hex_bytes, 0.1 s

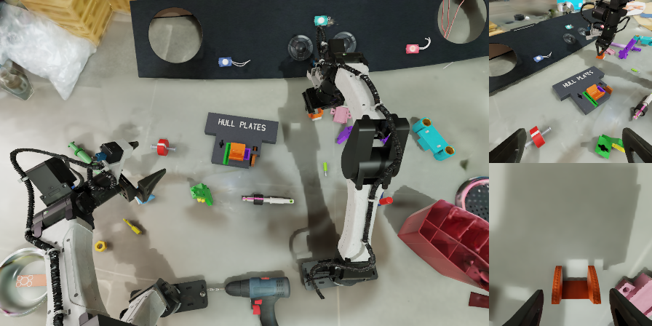R 234 791 445, -3 99 10, 96 0 26, 65. L -225 605 206, 65 34 68, 72 -1 -69, 94. Camera 829, 0 95 31, 100 0 0

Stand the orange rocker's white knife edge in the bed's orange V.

7EE7FB8128027F97FF510800800800800800800000
